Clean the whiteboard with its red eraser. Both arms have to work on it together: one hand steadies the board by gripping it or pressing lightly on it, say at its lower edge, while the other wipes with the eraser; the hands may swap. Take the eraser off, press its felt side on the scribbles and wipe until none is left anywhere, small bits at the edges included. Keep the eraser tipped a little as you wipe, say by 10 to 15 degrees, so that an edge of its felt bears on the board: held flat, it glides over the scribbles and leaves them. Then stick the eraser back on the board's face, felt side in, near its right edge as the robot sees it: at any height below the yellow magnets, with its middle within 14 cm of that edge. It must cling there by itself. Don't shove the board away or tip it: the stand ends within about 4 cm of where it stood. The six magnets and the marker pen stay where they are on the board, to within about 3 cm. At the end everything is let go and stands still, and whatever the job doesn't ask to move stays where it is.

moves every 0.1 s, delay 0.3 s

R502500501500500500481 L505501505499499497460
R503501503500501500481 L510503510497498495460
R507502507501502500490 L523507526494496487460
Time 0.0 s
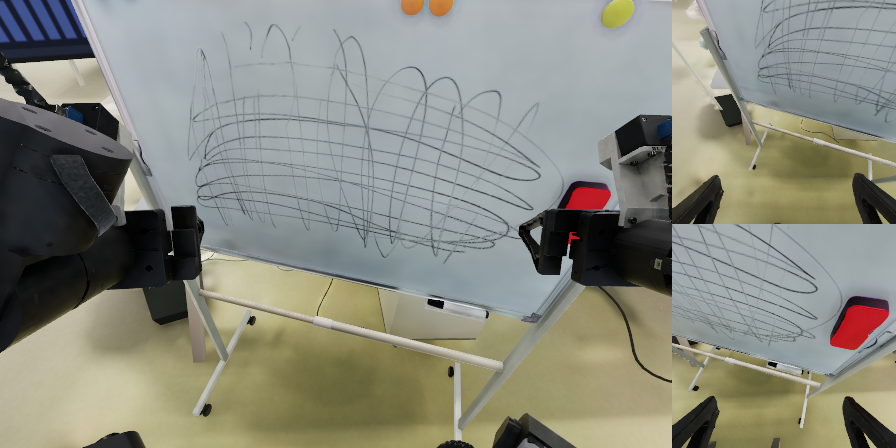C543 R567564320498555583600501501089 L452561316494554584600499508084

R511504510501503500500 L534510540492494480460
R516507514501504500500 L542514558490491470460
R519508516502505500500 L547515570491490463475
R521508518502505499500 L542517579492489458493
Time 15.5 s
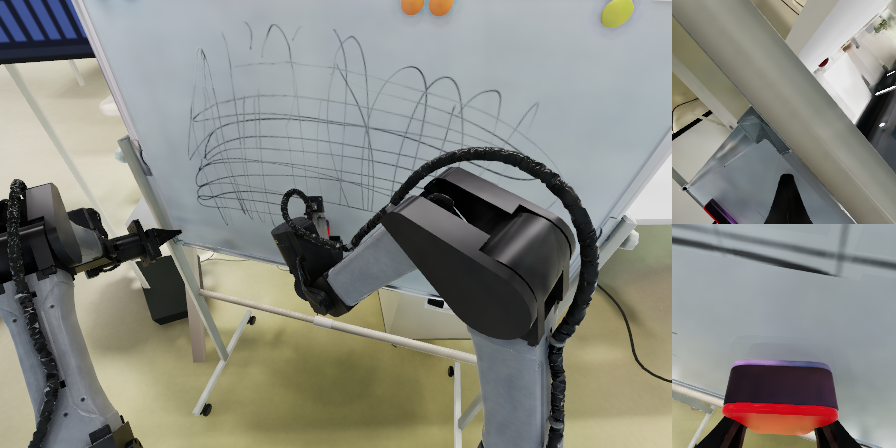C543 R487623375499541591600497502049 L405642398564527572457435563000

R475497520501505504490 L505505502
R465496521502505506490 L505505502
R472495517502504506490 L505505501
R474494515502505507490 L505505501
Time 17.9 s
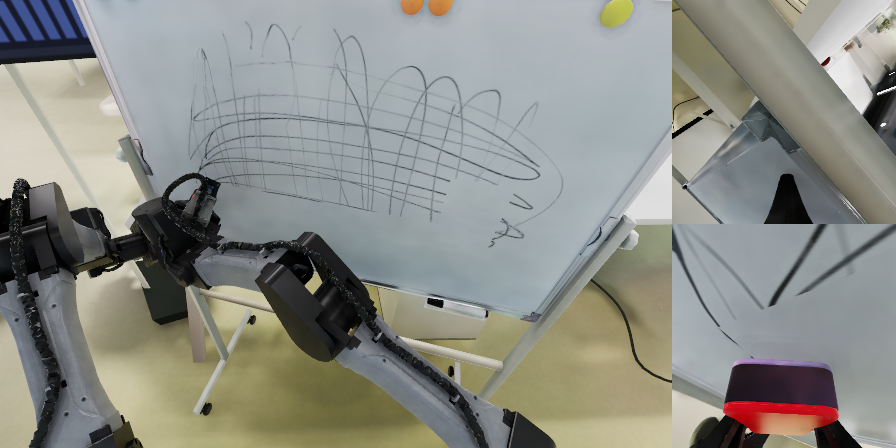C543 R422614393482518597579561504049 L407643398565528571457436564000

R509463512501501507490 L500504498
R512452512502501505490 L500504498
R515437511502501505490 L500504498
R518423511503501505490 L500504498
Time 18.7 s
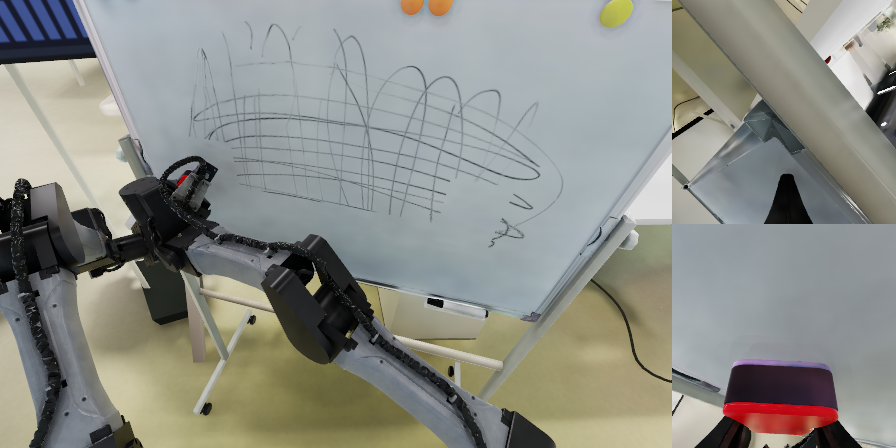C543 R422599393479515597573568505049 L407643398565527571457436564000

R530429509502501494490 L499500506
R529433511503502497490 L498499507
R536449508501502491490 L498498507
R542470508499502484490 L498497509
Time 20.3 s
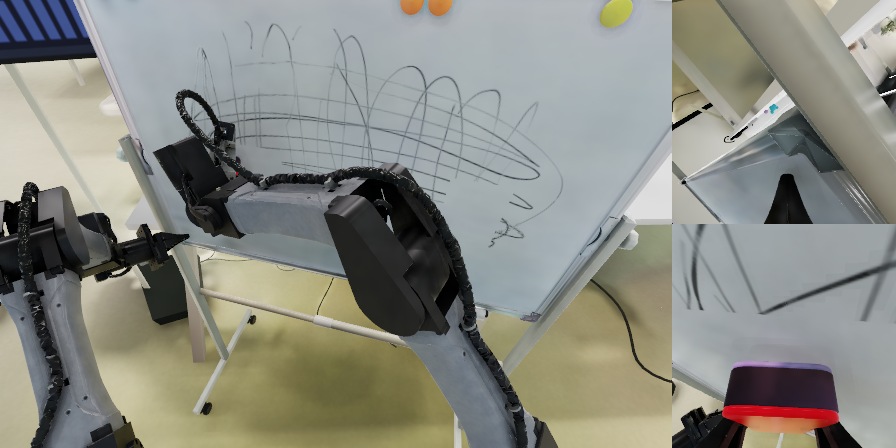C543 R449595386483537591597521509049 L409646398566527570455440566000

R560489511502509492490 L497495504502499504500
R560484513503509493490 L497495504502499504500
R562483510503509492490 L497495504502499503500
R573484508503510490490 L497495504502499503500
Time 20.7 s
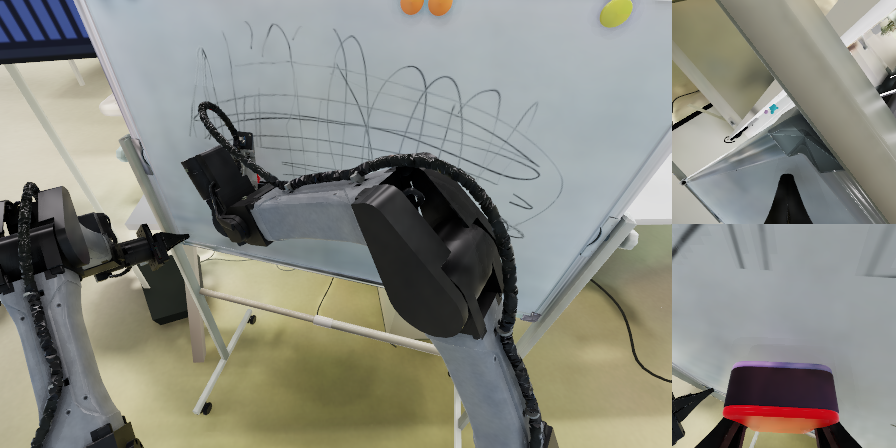C543 R461598383485541590599511511049 L409646398566527570455439566000

R563481512503510492490 L497495503501499503500
R563480511504511494490 L497495503502499503500
R566482509505511495490 L497495502
R576482506504512494490 L498494502
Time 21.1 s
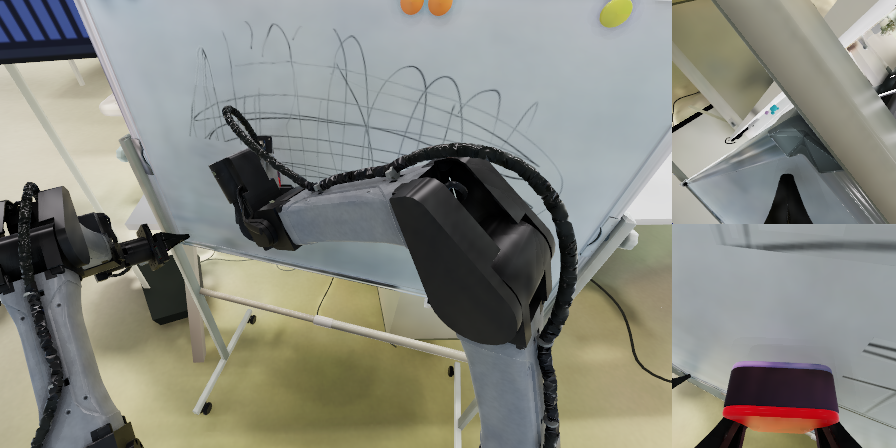C543 R470598380487544589599504513049 L409646398566527570456439565000

R563480509505512496490 L498494501
R561480511506511496490 L498494500
R565482510506511496490 L498493500
R574483506505512496490 L498493500
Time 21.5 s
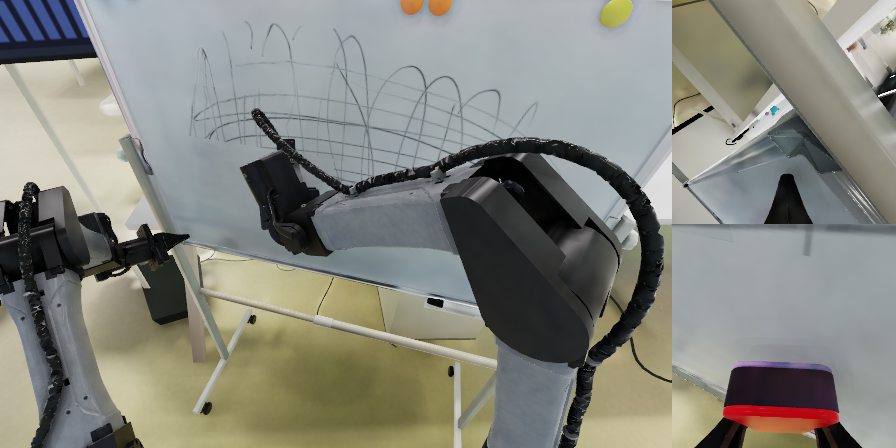C543 R482598377488545588599500514049 L408646398565528570456438565000

R564481508505512497490 L499493502
R563481505506512498490 L499493501
R566483504506512498490 L499492501
R572484500506513498490 L499493501
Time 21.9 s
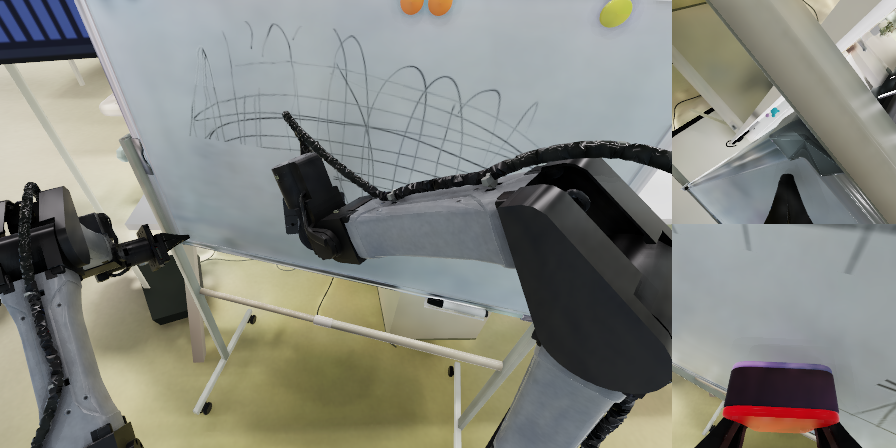C543 R493598374488546588599498514049 L408647398565528571456438565000

R560482502506512498490 L499492501
R558483503506511498490 L499492500
R559484500506510498490 L500492500
R566485496506510499490 L500492500
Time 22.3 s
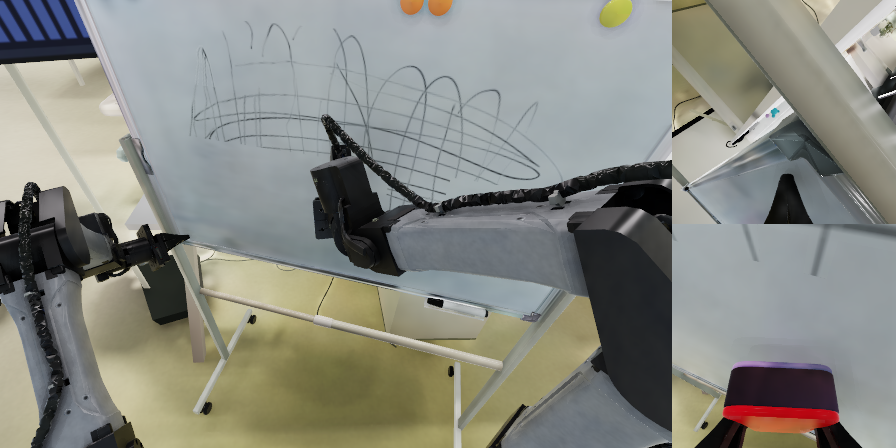C543 R506597371490546588599498512049 L408647398565529571456438565000

R553484497505510499490 L500493500
R561484496505509499490 L500493500
R555482500505507499490 L499493500
R557487496505506499490 L500495502
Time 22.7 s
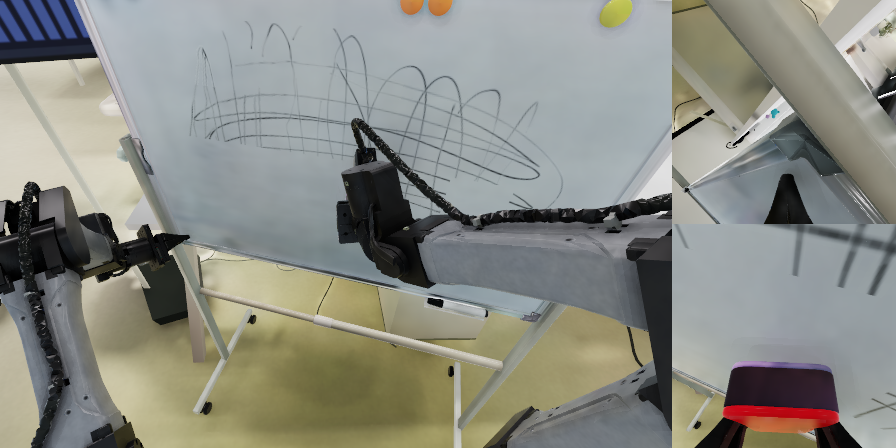C543 R519597368493545589600497509049 L408647398564529571457437565000

R550488498504507498490 L500496502
R553488499504508498490 L500496502
R553489501504507498490 L500496502
R561490498504507498490 L500497503
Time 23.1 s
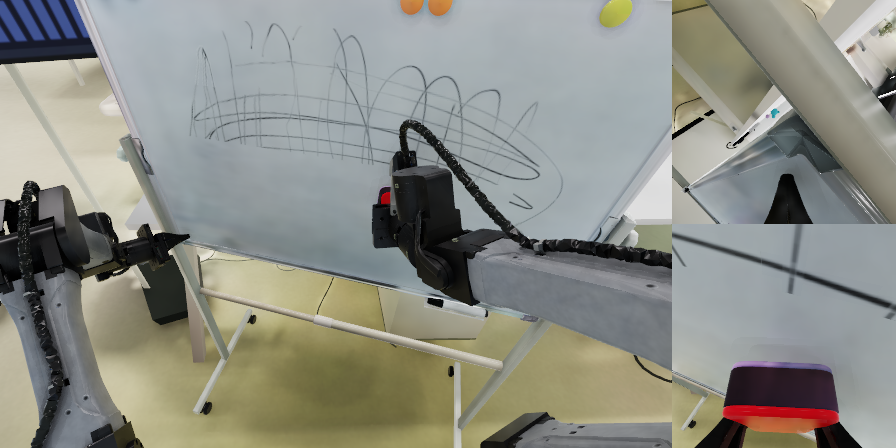C543 R531596365492544589600499510049 L409646398564529571457437565000

R555489499505509497490 L500497503
R556489496505510496490 L500497502
R557488494505510495490 L501497502
R563487490505509496490 L501498502
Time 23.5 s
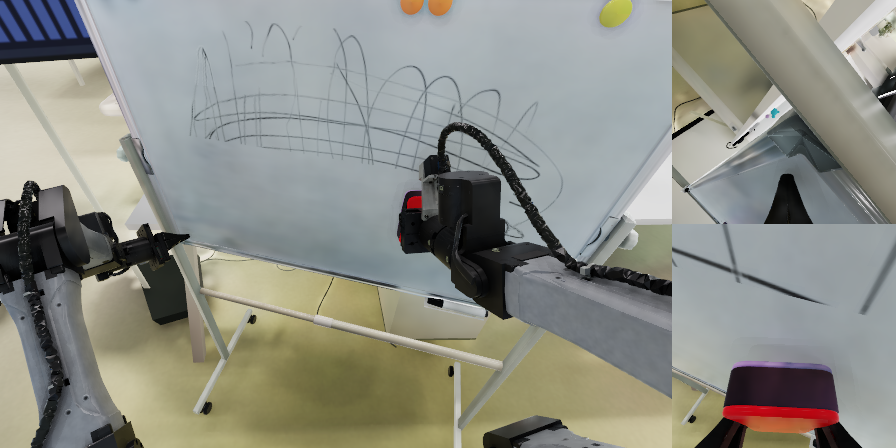C543 R541596362489545589599501512049 L409646398564529571457437565000

R563484490506510496490 L501498502
R573482488506510496490 L500498502
R549483491505503495490 L500498501
R541491491503498496490
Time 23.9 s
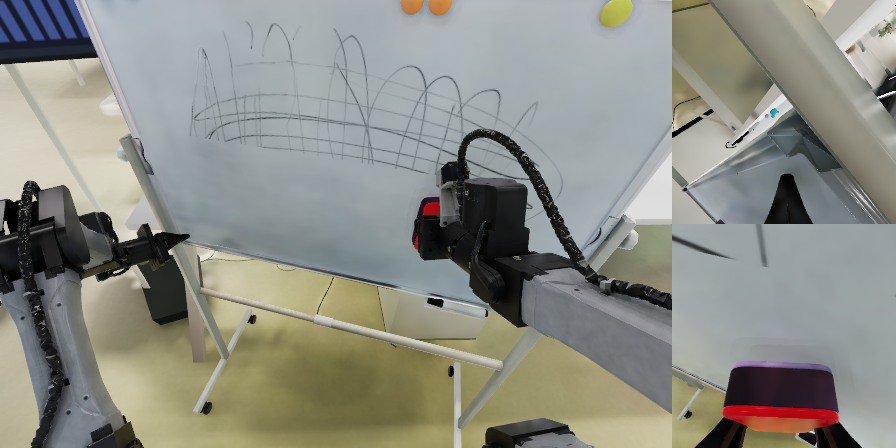C543 R554597359495545589600501505049 L409646399564529571456438565000

R535491492503500496490
R531491495503499495490
R526491494502497494490 L500499500
R527492494502497494490
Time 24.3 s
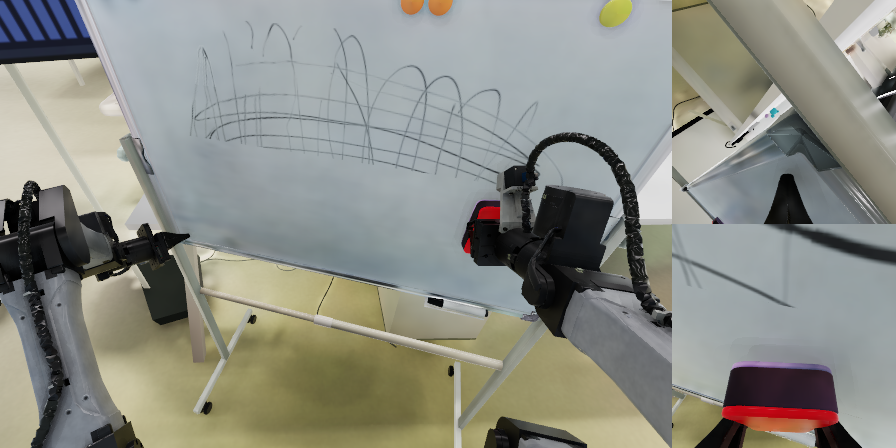C543 R570595355500544590600498500049 L409646399564528571456437565000

R523491495502496494490
R514490499502494495490
R510489502502494496490
R507487505502495497490
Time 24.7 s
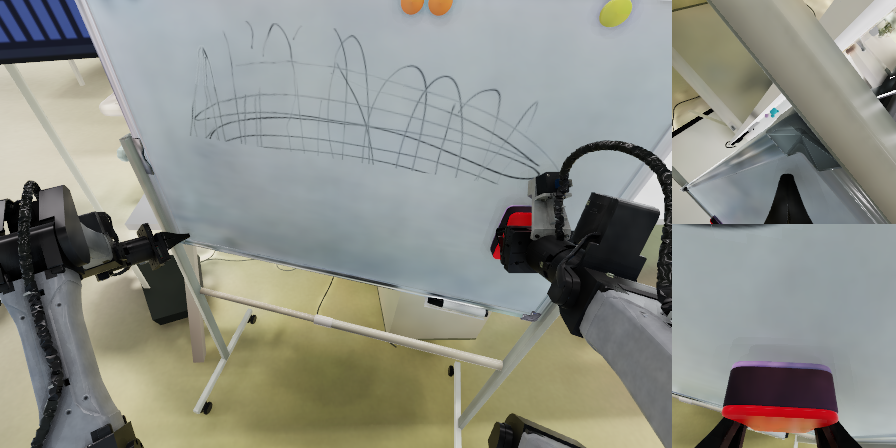C543 R580596353505544590600494498049 L409646399564528571456437565000

R506486504502496498490 L500499500
R509486503502498497490 L500499499
R511485501503498497490
R513486500503499496490
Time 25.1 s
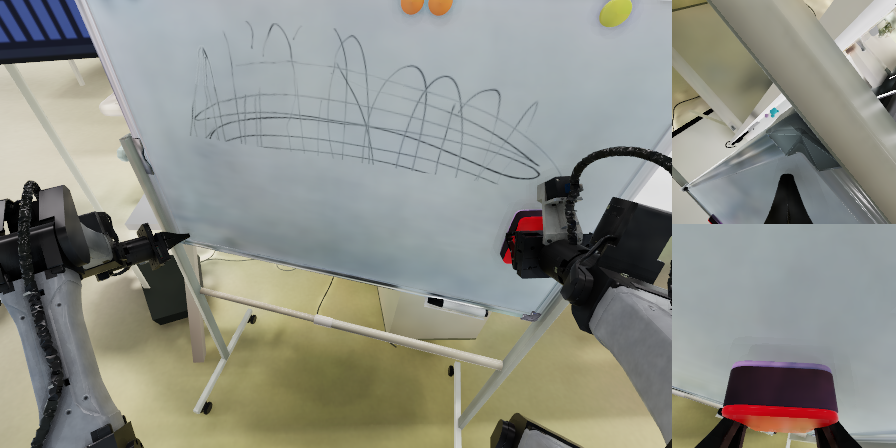C543 R582597352502545589600492502049 L409646399564528571456437565000

R514486500503500496490 L500499499
R508485501503498497490
R504485504503498498490
R502486506503497499490
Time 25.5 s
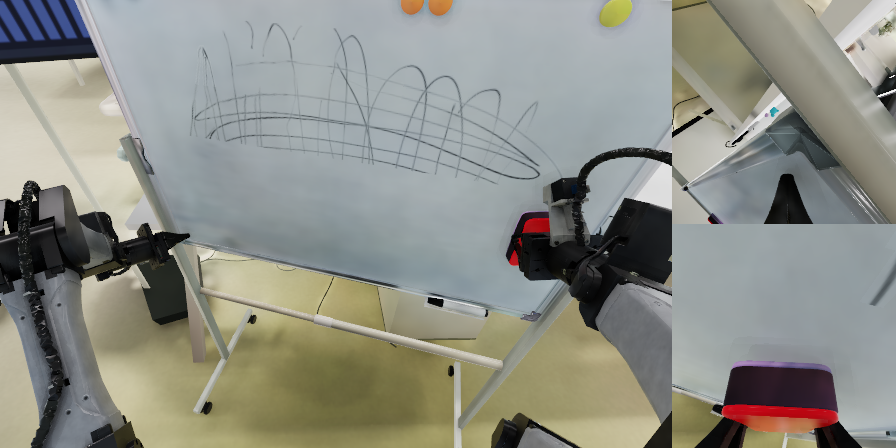C543 R585597351504545589600490501049 L409646399565528571456437565000

R501486506503498499490 L500499498
R500500500500500500490 L500500500
hold
hold
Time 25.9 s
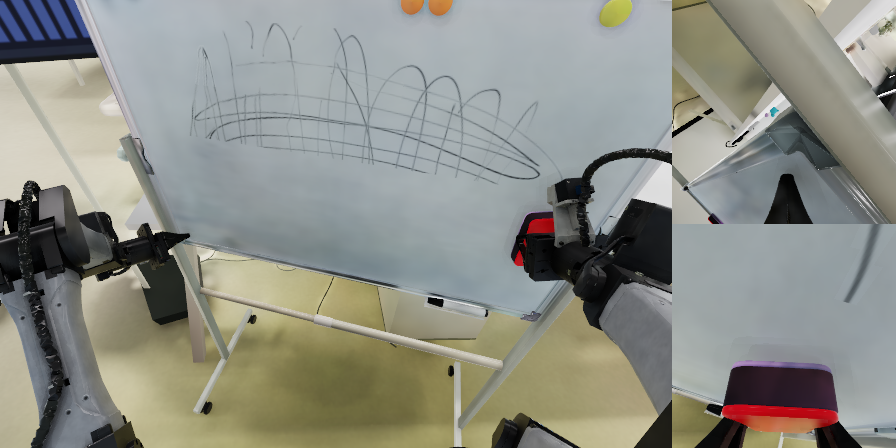C543 R586597351504545589599489501049 L409646399565528571456437564000

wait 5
R501485500501500500490
R500469501503500501490
R500455501504500501490
R500455503505500501490 L500500499
R499450505505500501490
R498447504504500501490
R498439505504500500490 L500500498
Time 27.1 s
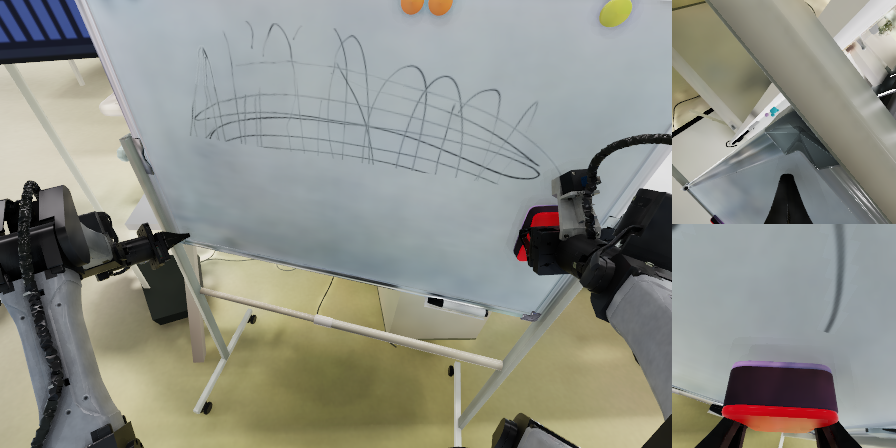C543 R586590351504545589600490501049 L409646399565528571457437564000

R497447505504499499490
R491450508505499500490
R485453511505499501490
R473455513506499502490
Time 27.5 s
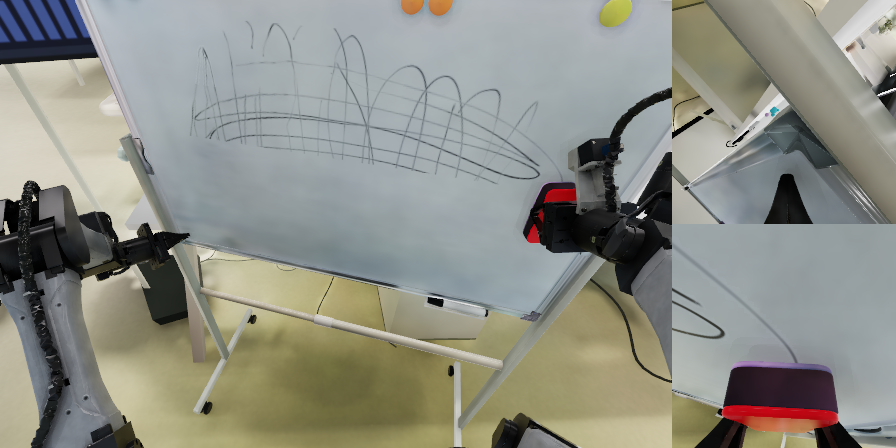C543 R586578352504546589600492499049 L409646399565528571457436564000

R464457514507499503490 L499501498
R458459514508498503490 L500503500
R468463508509499503490 L500504500
R471468510508501502490 L500504500
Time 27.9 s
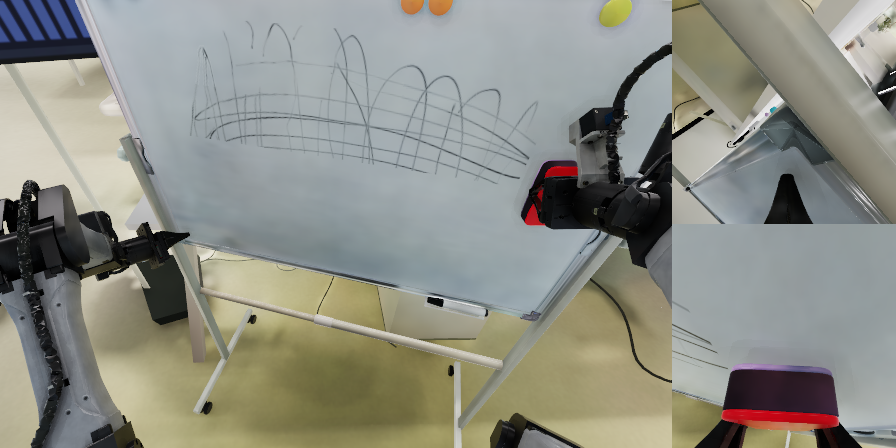C543 R577572354503548588600494500049 L409645399565527571458435563000

R471473512507503502490 L500503500
R464475514506503501490 L500504500
R478477512506504501490 L500503499
R482480513505506501490 L500503499
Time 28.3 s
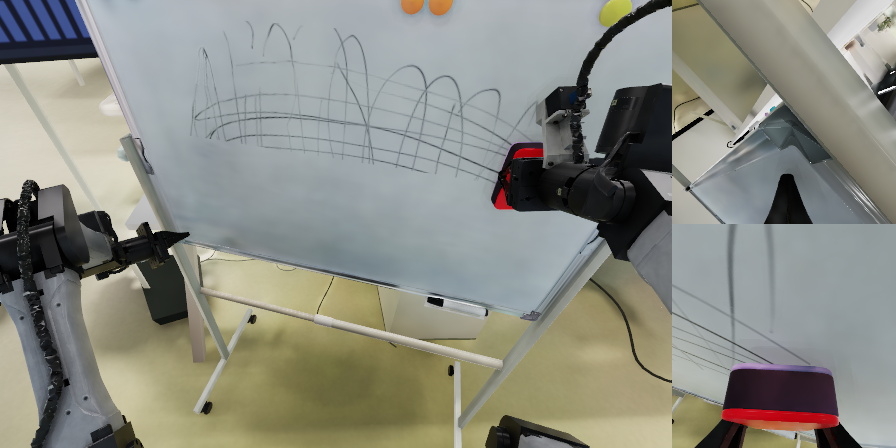C543 R564568357498545589600496505049 L409645399565527571458435563000

R480481515505507501490 L500503499
R469480517505506501490 L500503499
R475479514506504502490 L500503500
R476479516506505502490 L500503499
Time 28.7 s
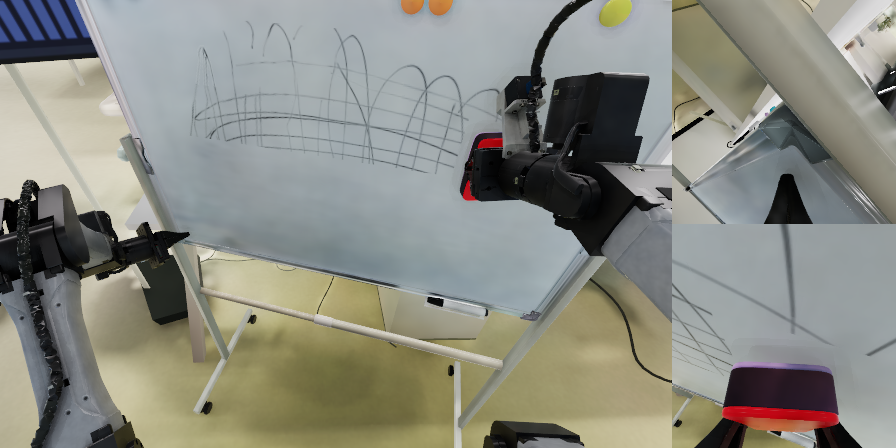C543 R553567360499545589600494504049 L409645399565527571458435563000

R473480519506505503490 L499503499
R465478521507504502490 L500503501
R471476517508503503490 L500504502
R467477516508503504490 L500504504
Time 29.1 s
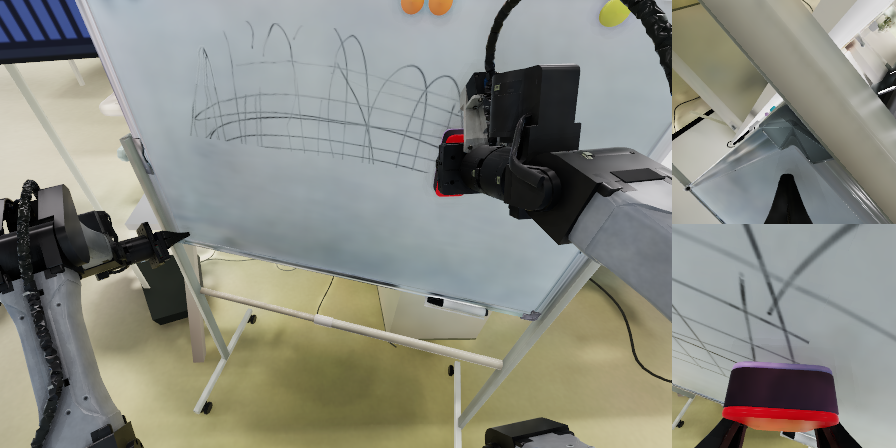C543 R545567363501546589600493503049 L409645399565527571458435563000

R458472519509504504490 L500504503
R456474518509504504490 L500504503
R475476515508506504490 L500504503
R477477516507506504490 L499504502
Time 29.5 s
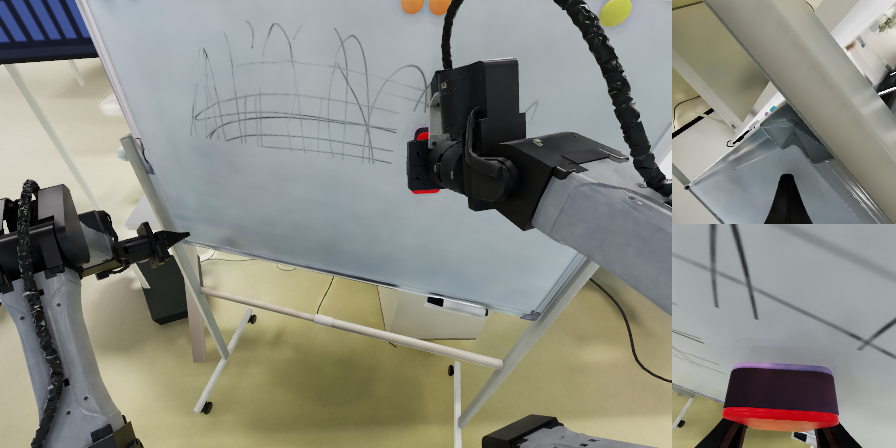C543 R532567366498547588599492506049 L409645399565528571457437564000

R475479518506506504490 L499504502
R466479519506505504490 L500504502
R471480517506504505490 L499504501
R472481519506504506490 L499504501
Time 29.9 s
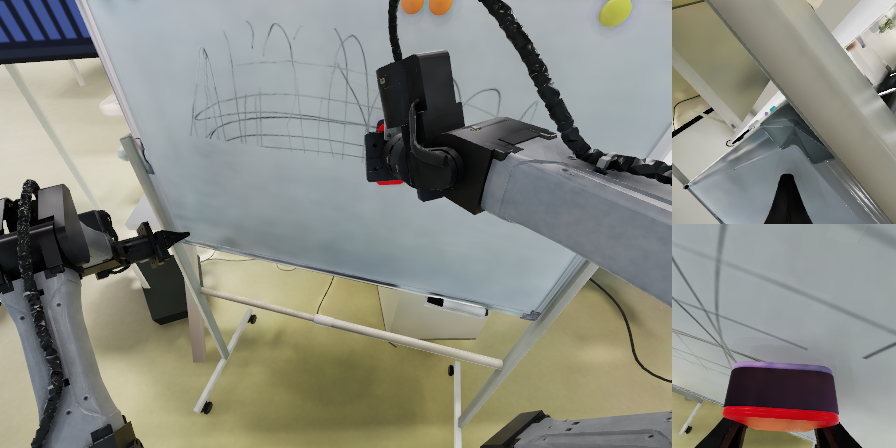C543 R521566369500546589600491504049 L409645399565528571457437564000

R471481518506504506490 L499504501
R464480519506504506490 L499504500
R471482518506504506490 L499503500
R473485519505504506490 L499503499
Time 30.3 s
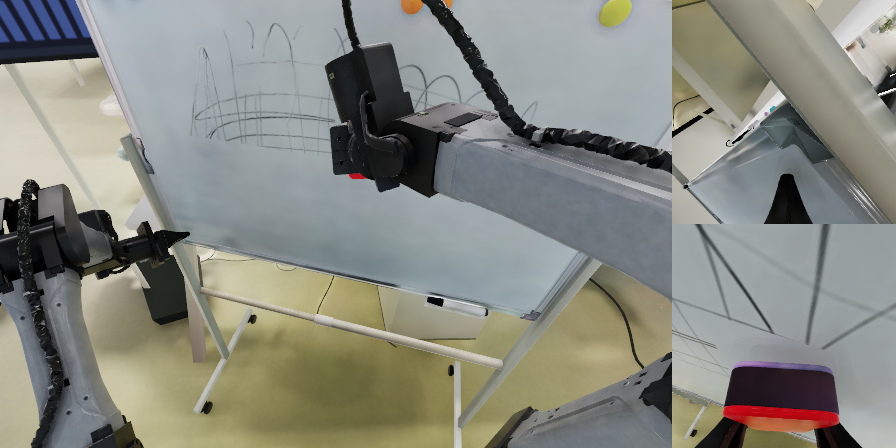C543 R507565372499545589600492505049 L409645399565528571457437564000

R473486521505505506490 L499503498
R465487522505504507490 L499503498
R473489519505504507490 L499503498
R474491520505505508490 L499503497
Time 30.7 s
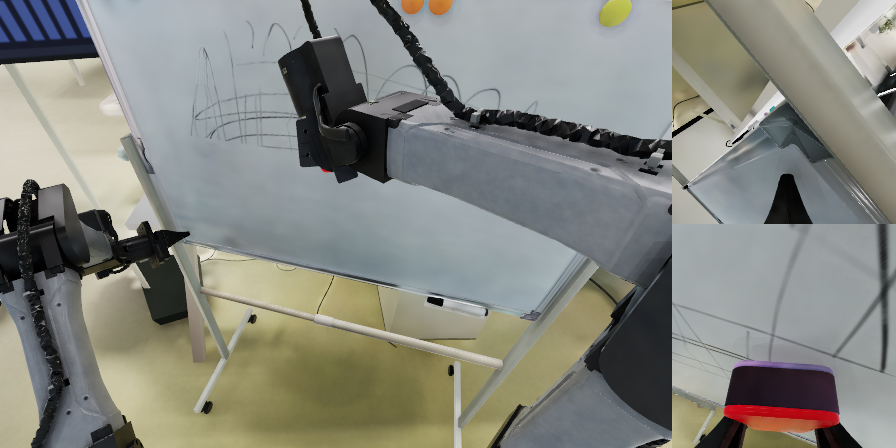C543 R495564376498544590600494505049 L409645399565528571457437564000

R472491518505505509490 L499503497
R464491520506505510490 L499503497
R474493517505505509490 L500504498
R474494514505505510490 L500505500
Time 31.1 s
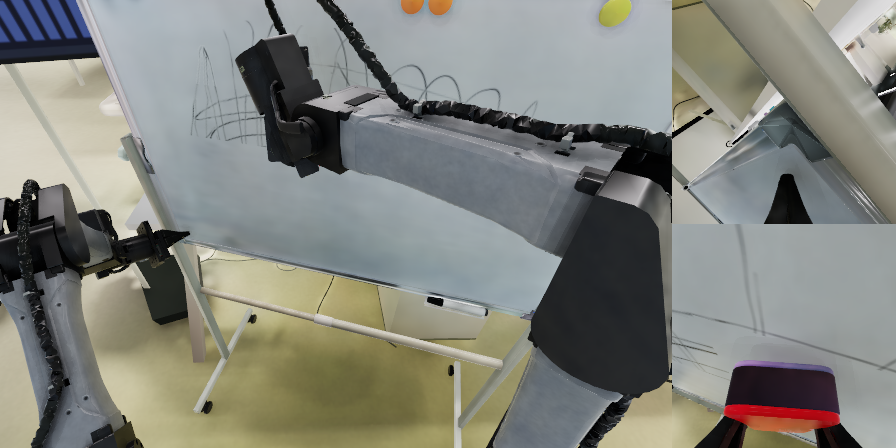C543 R485564378496542590600497505049 L409644399565528571457436564000

R464489519506506514490 L500504499
R459493518506505515490 L500504499
R472494516505504512490 L500504499
R473494514505504514490 L500504499
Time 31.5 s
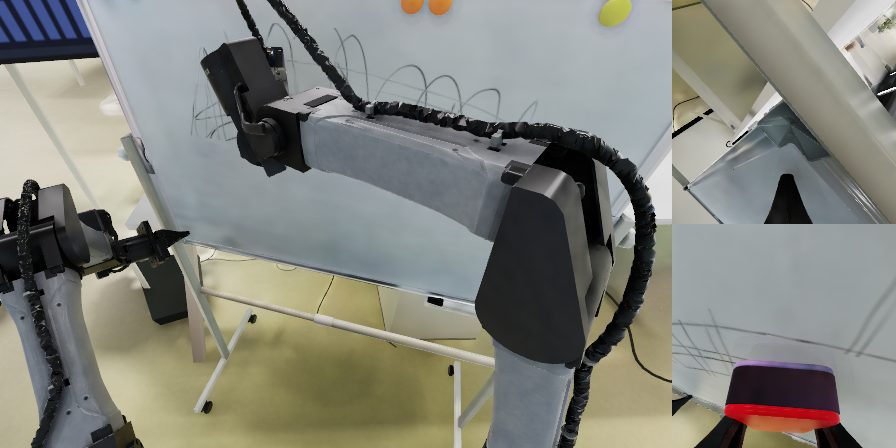C543 R474565381494540592600504505050 L409644399565528571457436564000

R472491516505504516490 L500504498
R464490520506504519490 L500504498
R460493519507504522490 L500504498
R462497521507504525490 L500504498
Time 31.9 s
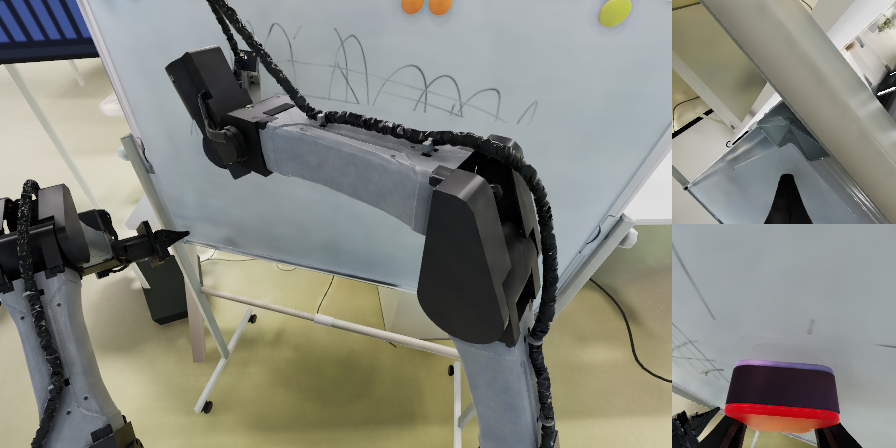C543 R462566384490536593599516504050 L409644399565527571457436564000

R477497518505504520490 L500504498
R478495519506504521490 L500504498
R476493518507504523490 L501504498
R471494521508504527490 L501504500
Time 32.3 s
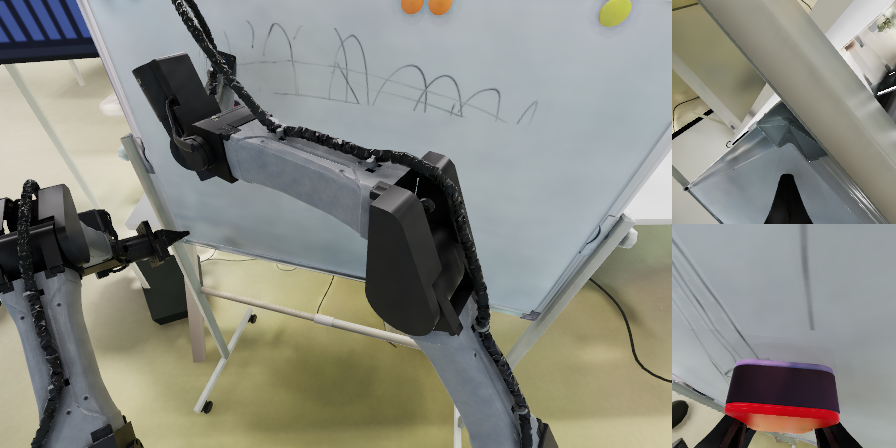C543 R448567388484529594594534505050 L409644399565527571457436563000

R471500523508504529490 L501504501
R474504523507504529490 L501503503
R476506520507504528490 L501502504
R493489514506504525490 L500499506
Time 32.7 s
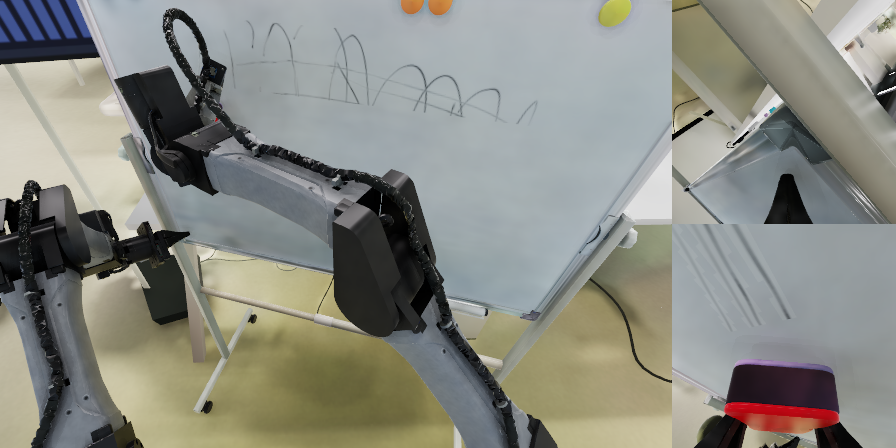C543 R435567392479518596582557507050 L409646399565528571457436564000

R510473511505504522490 L500498507
R523456509505504521490 L500497507
R530444507505504517490 L500497506
R536432504505504514490 L500496505
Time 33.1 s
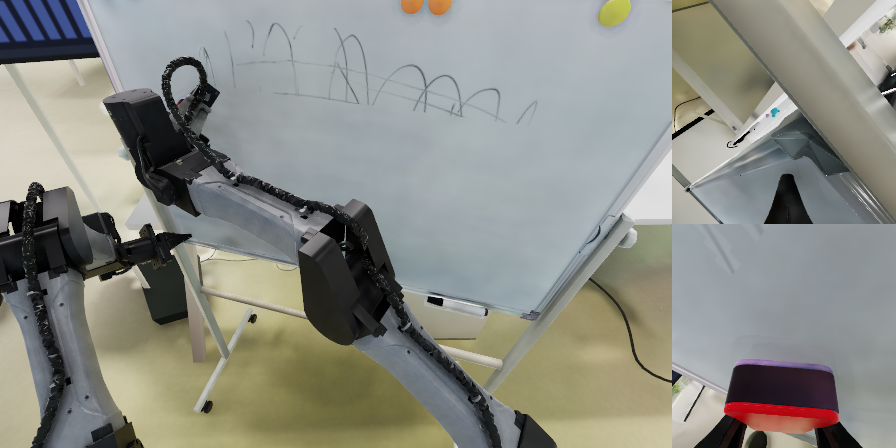C543 R429568393477510597568573509050 L409647399565527571457436564000

R535435506505504511490 L499496505
R539432507504504510490 L500496504
R535447509503504507490 L500496504
R539446509503504508490 L500496504
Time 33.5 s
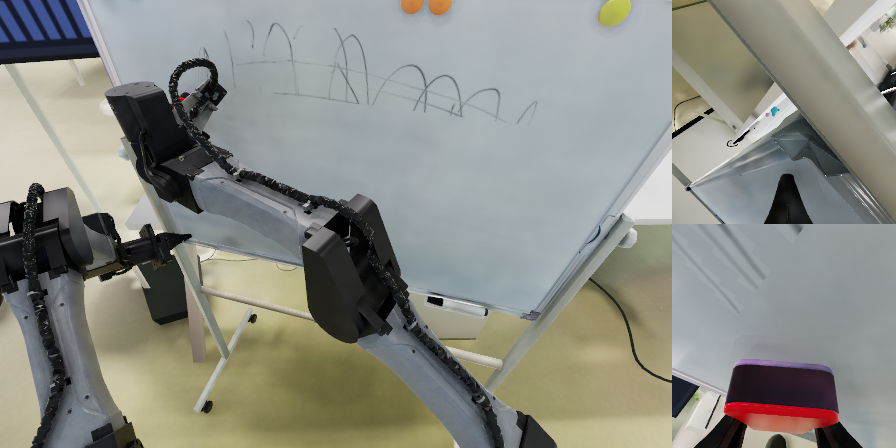C543 R432559393476506597561579510050 L409647399565527571457436564000

R545439507504505509490 L500496504
R543440506505505509490 L500496504
R547434503505506511490 L500496504
R542447507504506509490 L500496504
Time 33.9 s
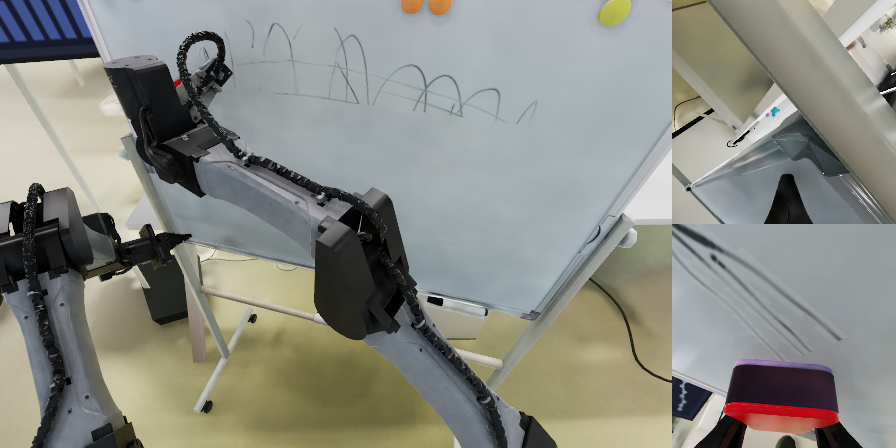C543 R433555393475506597559580510050 L409647399565527571457436564000

R544448506504506510490 L500495503
R546446507504506511490 L500495503
R552437505505506513490 L500495503
R549442505505506511490 L500495502
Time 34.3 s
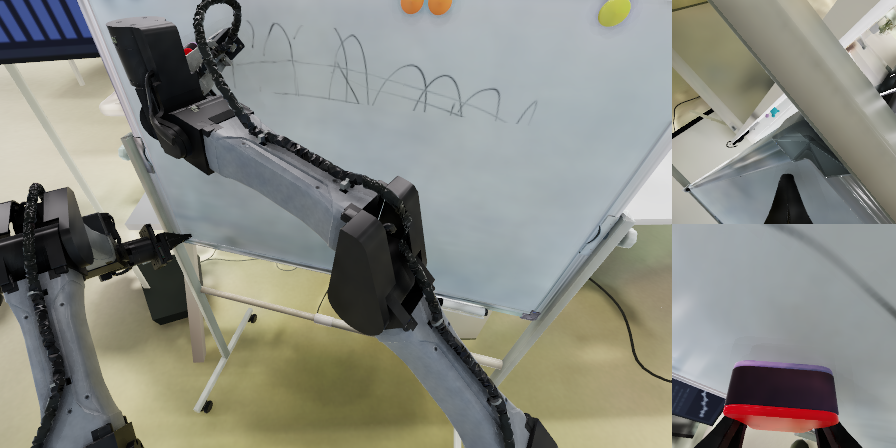C543 R438544392475503597553584512050 L409647400565528571457437564000

R546445504505507510490 L500495502
R550452502503507501490 L500495502
R555457502500507492490 L500495501
R560464501498507484490 L500495501
